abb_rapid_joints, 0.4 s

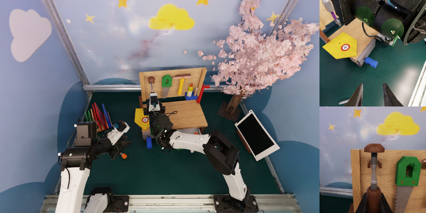R joints 57 121 84 59 46 -16, 416 95 323, 96 12 26, 12 -99 0, 19. L joints 3 47 56 -60 42 39, 199 203 269, 50 -65 -57, -79 -61 0, 31. Camera -124 68 897, 63 -1 -77, -1 -100 1
T_ROB_R: MoveAbsJ [56.5,121.0,83.8,59.4,46.4,-16.0], vmax, fine, tool0;
T_ROB_R: g_MoveTo 18.8;
T_ROB_L: MoveAbsJ [2.5,47.2,56.1,-59.9,41.8,39.5], vmax, fine, tool0;
T_ROB_L: g_MoveTo 31.5;

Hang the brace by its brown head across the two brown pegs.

T_ROB_R: MoveAbsJ [55.5,122.8,85.9,58.6,45.3,-15.4], vmax, fine, tool0;
T_ROB_R: g_MoveTo 0.0;
T_ROB_L: g_MoveTo 31.8;
